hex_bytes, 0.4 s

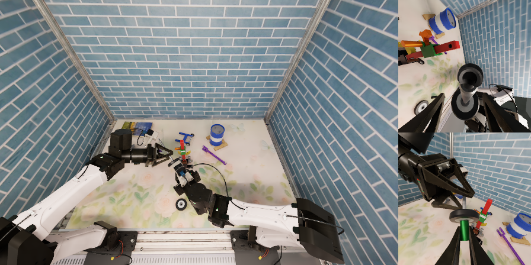R -82 565 278, -55 14 82, 81 -14 57, 15. L -124 546 327, 91 34 22, 38 -91 -17, 64. Camera 801, 1 77 64, 100 -1 0

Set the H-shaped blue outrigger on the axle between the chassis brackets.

8398A77C6800800800DFC8B27F36FD82E80C8134C1
